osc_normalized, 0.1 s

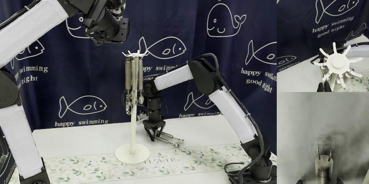R 334 -90 14, -6 -5 -100, 64 -77 0, 38. L 200 79 471, 80 -44 -42, -49 -87 -1, 0. Camera -523 178 550, 92 -20 -33, -21 -98 1

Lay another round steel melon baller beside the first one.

[-0.001, -0.001, 0.020, 0.000, 0.000, 0.000, 0.18, 0.000, 0.000, 0.000, 0.000, 0.000, 0.000, 1.00]
